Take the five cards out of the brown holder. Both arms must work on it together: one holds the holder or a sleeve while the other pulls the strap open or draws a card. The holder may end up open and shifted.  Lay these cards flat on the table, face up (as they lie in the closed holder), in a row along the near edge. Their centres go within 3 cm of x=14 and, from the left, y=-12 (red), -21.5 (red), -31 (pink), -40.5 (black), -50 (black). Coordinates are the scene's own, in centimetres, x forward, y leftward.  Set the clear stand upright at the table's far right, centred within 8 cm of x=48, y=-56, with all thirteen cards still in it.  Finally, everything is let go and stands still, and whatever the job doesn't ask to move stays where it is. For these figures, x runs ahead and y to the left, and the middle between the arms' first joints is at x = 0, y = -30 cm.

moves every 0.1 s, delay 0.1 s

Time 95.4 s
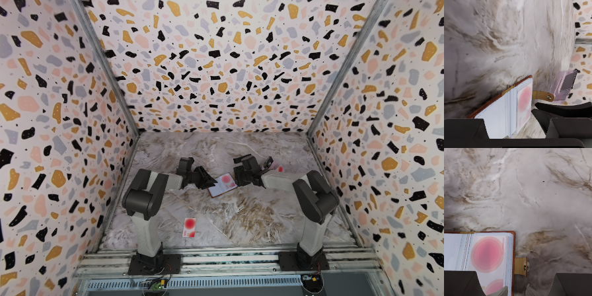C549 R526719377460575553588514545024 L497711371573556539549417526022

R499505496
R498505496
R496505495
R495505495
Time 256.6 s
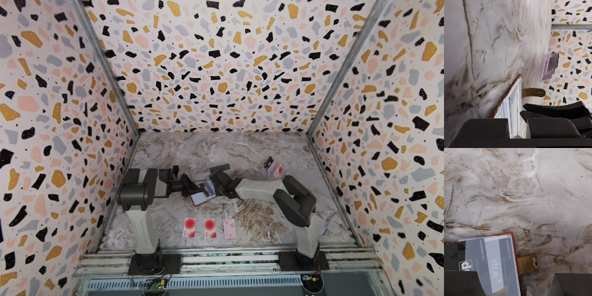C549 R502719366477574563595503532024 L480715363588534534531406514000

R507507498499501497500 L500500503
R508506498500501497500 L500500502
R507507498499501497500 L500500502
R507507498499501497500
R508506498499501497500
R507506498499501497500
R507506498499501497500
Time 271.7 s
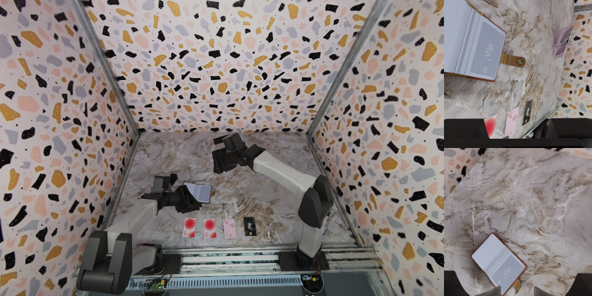C549 R499682370444574538573522564042 L475697334576557533554418519022

R493534483504459484500 L461492491498503497500
R492528482505457485500 L474494489498504496500
R491524482506456485500 L481494489499504496500
R492524483506456485500 L492494490500504496500
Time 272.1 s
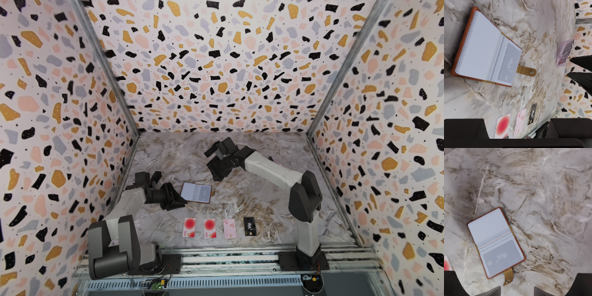C549 R497693366445581520546510588042 L463696335575558533553418522022

R494526483506457485500 L499494490500504496500
R496529483503469488500 L503494491500503496500
R497531484501480492500 L503493494500502496500
R497526488500489496500 L503494496500501497500
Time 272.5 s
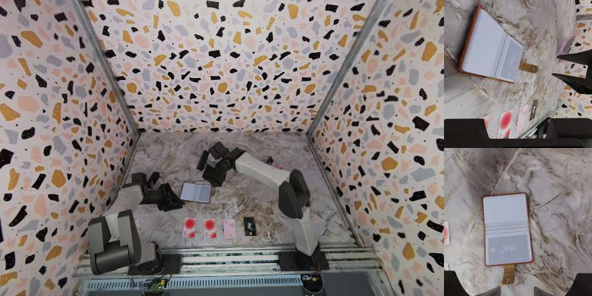C549 R495700363450586507516501599042 L462696334576557531553418521022

R497524490499494498500 L502494496500501497500
R495517495500496499500 L502495497
R492509499 L501496498
R490505500 L500497499
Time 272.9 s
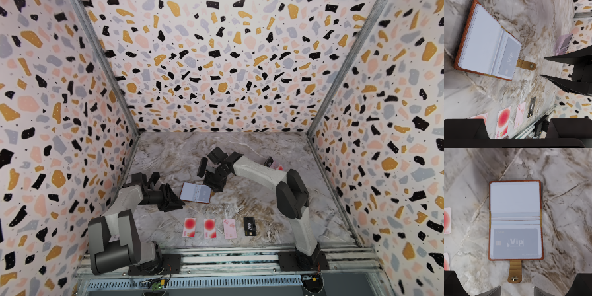C549 R497705360453588504513502599042 L462695333577556530552417521022

R491505500
R492506499
R494505499
R496502500
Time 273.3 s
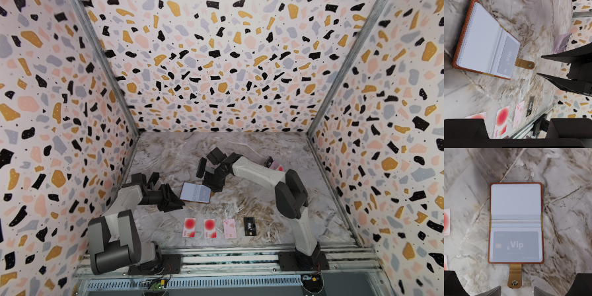C549 R495706360453588504511502599042 L462695333578555530551417521022

R498499501
R498498502
R499498501
R499498501
R499498501
R499498502
R499498501
R499498501
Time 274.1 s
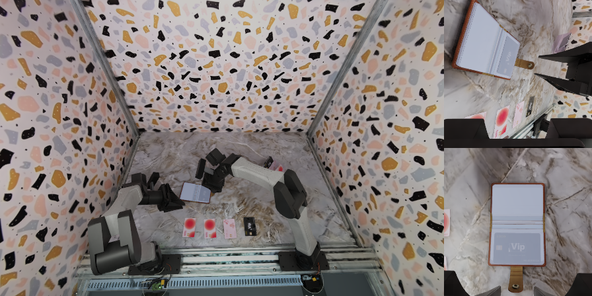C549 R495707360452588503510502599042 L462694333578555530551417521022

R499498501
R500498501
hold
hold
hold
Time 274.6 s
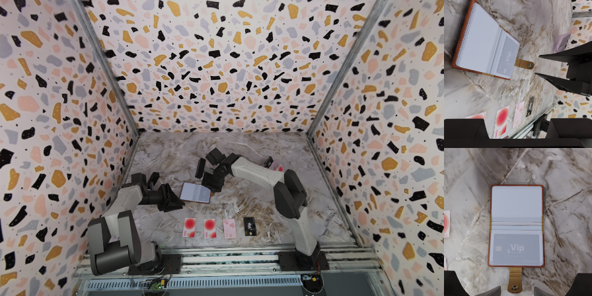C549 R494706360452588504510501599042 L462694333578555530551416520022

R498507499
R495514497499501500500
R496521497
R498526496
R501524494
R502524494
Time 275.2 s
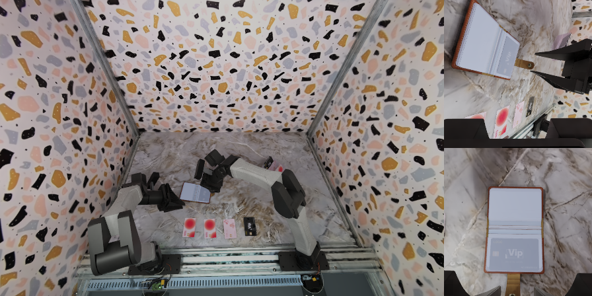C549 R493710361451587505510500600042 L462694333578555530551416520022

R502521494
R502520494
R503518494
R503518494
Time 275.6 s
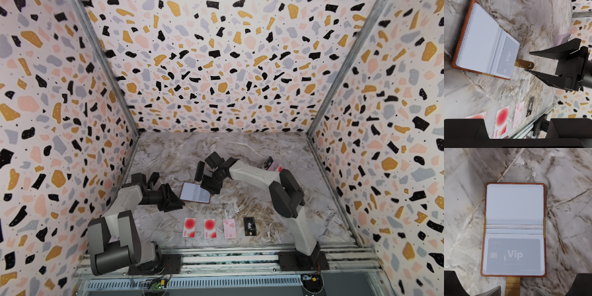C549 R492713361451587505510500600042 L462694333578555530551416520022

R504519493498502498500
R504518493498502498500
R505517492498502498500
R504515493498502498500
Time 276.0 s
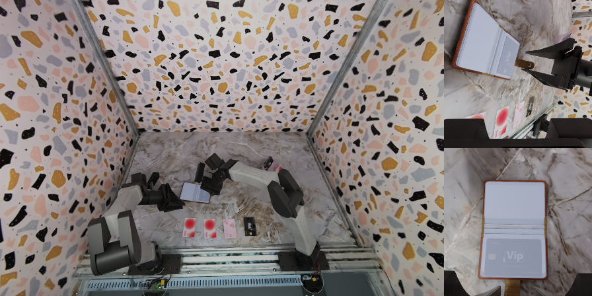C549 R492716361450587505510500600042 L462694333578555530551416520022

R504513494498502498500
R505512494498502498500
R505511494497502498500
R506512493497502497500
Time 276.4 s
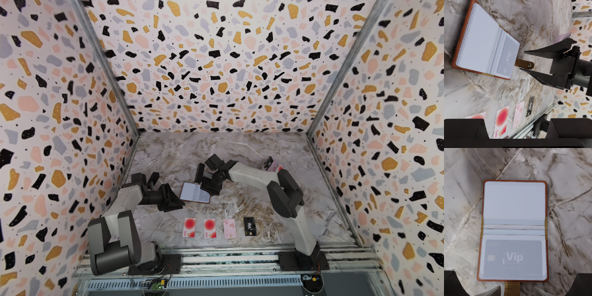C549 R492716361450586505510499600042 L462694333578555530551416520022

R506511493497502497500
R506511493497502497500
R505510493497502497500
R504507495
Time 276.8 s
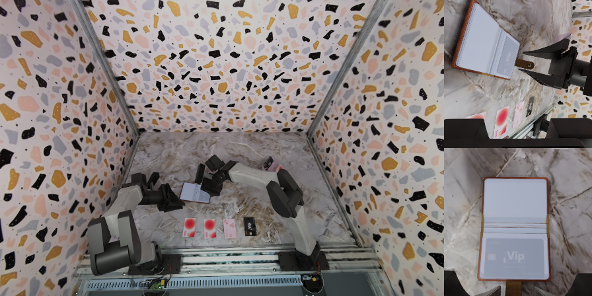C549 R492718360451587504510501599042 L462694333578555530551416520022

R502503497
R502501499
hold
R502500501
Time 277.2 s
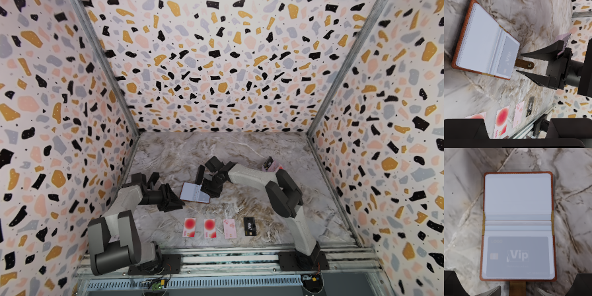C549 R493719359452587503511502599042 L462694333578555530551416520022

R502499501
R502499501
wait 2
R501499500501500500460
R501499500500500500460
R501499500500499500472
R500499500500499500481
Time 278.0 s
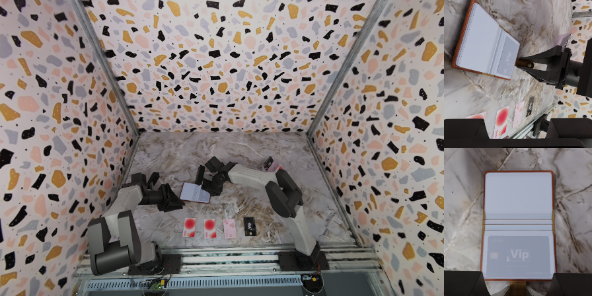C549 R493720359452588503511503599019 L462694333578555530551417520022

R500499500500499500481
R501499501500500500481
R501499501
hold
R507499505501496500490
R513499510501492500490
R522499517500487500490
R531499523499483500490
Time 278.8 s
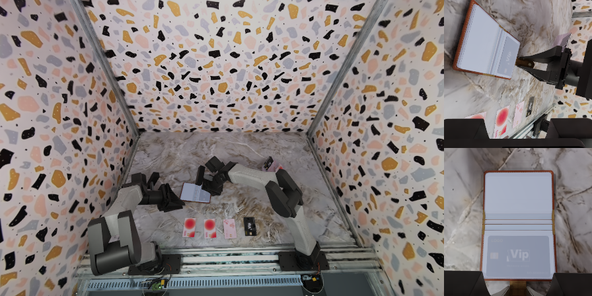C549 R495720360452588502506501600019 L462694333578555530551417520022

R537499528499479500490
R537498530499476501490
R535499527499474501490
R533499523498472502490
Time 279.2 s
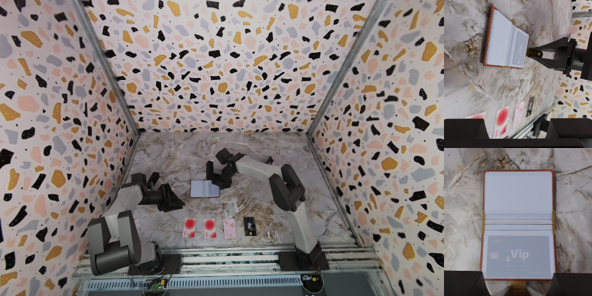C549 R506719370453588495492501600019 L462694333578555530551417520022

R533499521498472502490
R534499520498471502490
R533499518498473501490
R531499516497475501490
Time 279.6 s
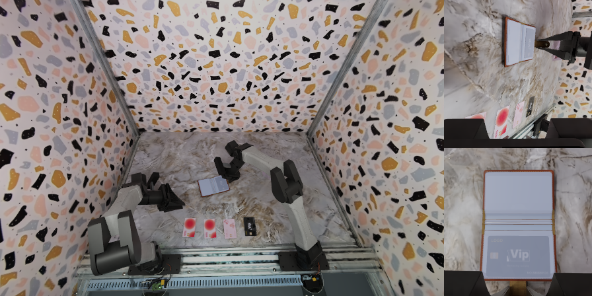C549 R518720381456588483466501594019 L462694333578555530551417520022

R525499510497479501490
R520499505497482502490
R513499498496488502490
R506498496497492502490
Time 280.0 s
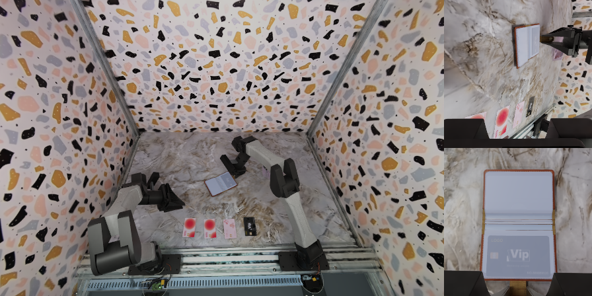C549 R524720386459588476452501588019 L462694333578555530551417520022

R502499496497496502490
R500499497498498502490
R499499499498499502490
hold
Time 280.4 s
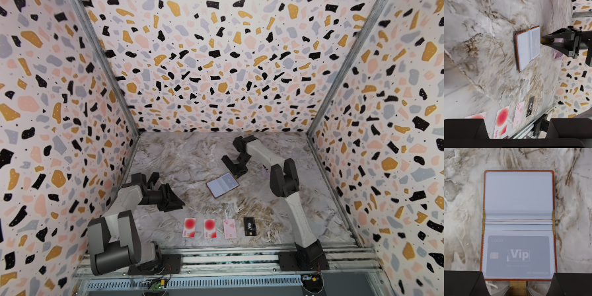C549 R525719385460588473447502585019 L462694333578555530551417520022

hold
hold
hold
hold
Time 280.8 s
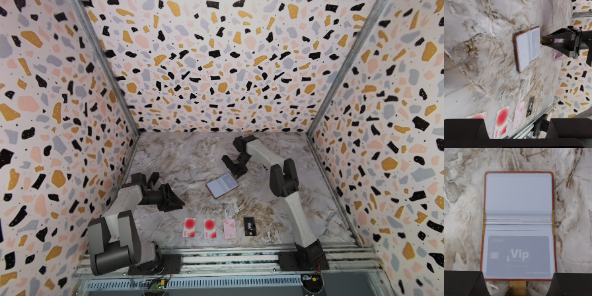C549 R525719385459587472447503585019 L462694333578555530551417520022

hold
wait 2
R500500501501500500514
R500500501501500500513
R500500501501500500513
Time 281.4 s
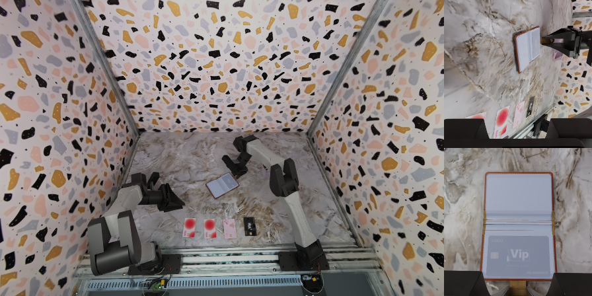C549 R525719385459587472447503585027 L462694333578555530551417520022

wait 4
R502494500
R503488501501501498500
R504478501503501495500
R503467503506501492500
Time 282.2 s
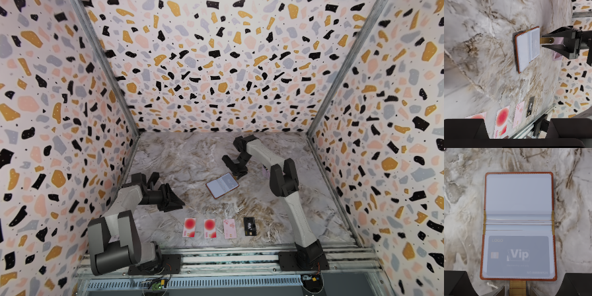C549 R525719385459587472447503585032 L462694333578555530551417520022

R503460502509501486500
R504458500511501481500
R502468493506512486500
R503480489501523494500
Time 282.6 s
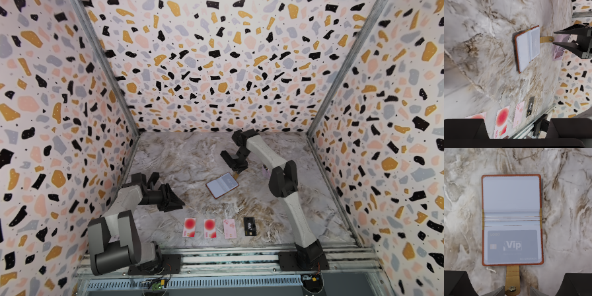C549 R524709387465592480448499585032 L462694333578555530551417520022

R508486490497533500500
R506480499501538506500
R499473511506541511500
R495472514508542514500
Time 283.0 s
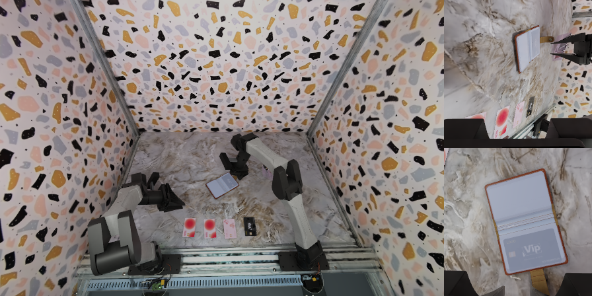C549 R528710378466592481477511597032 L462694333578555530551417520022

R491475514508542516500
R489479513507542517500
R488482513506542517500
R488482515506543517500
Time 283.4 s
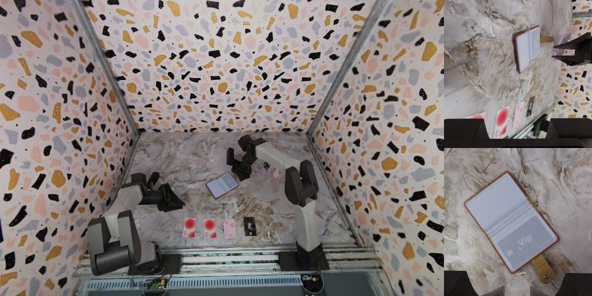C549 R530709376454589498515510598032 L462694333578555530551417520022

R489481517506543518500
R490481517506543517500
R492481518507543516500
R494481519507544516500
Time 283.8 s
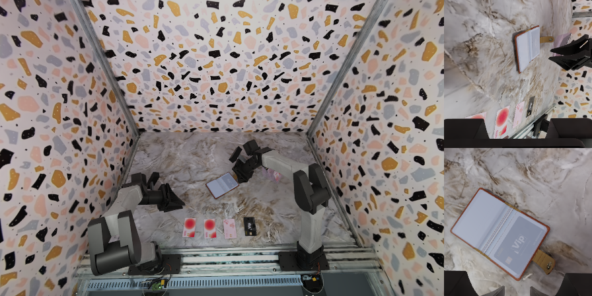C549 R529711375447584514549517586032 L462694333578555530551417520022

R496482519507544515500
R496482520507545515500
R497483519507536512500
R497485517508527510500
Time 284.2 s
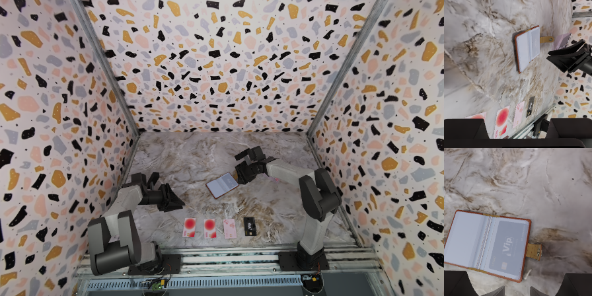C549 R530713374449580531573522564032 L462694333578555530551417520022

R496490517509517507500
R495496516508511505500
R495498515509507502500
R495500513510505499500
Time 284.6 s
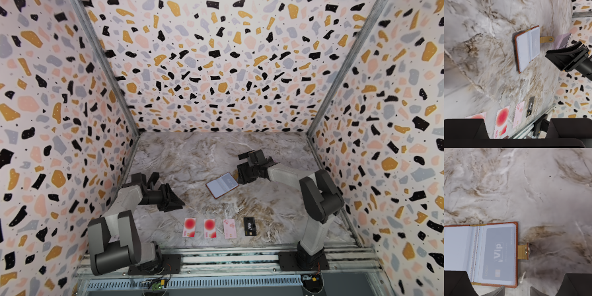C549 R530714376451577540581524553032 L462694333578555530551417520022

R496505510509504497500
R496507506508503496500
R496506506507503496500
R497506506506503496500
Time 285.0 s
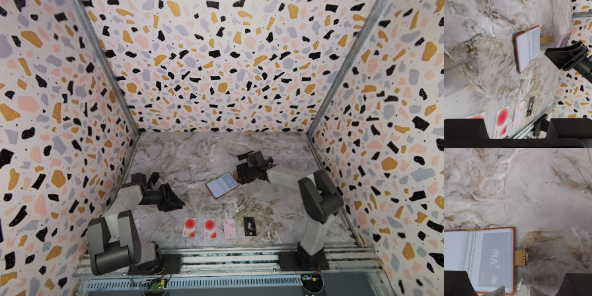C549 R530715378453576545583520553032 L462694333578555530551417520022

R498506506505503497500
R498505505504502498500
R498505504503502498500
R498504503503502498500
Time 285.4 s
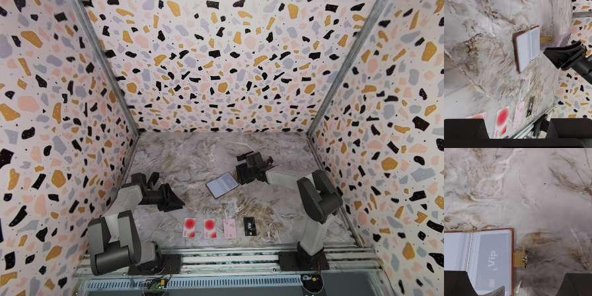C549 R529716378454576547583518552032 L462694333578555530551417520022

R498503503503502498500
R498502503503502499500
R497502503503501499500
R497502502
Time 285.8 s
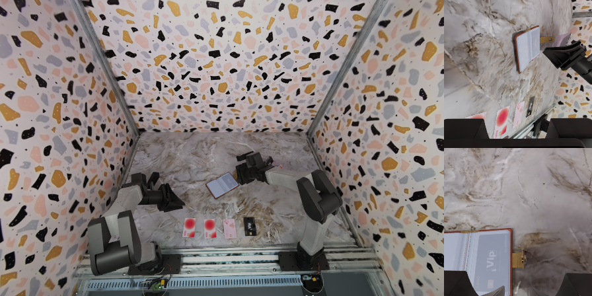C549 R529716379455576548584517552032 L462694333578555530551417520022

R499502502
hold
hold
hold
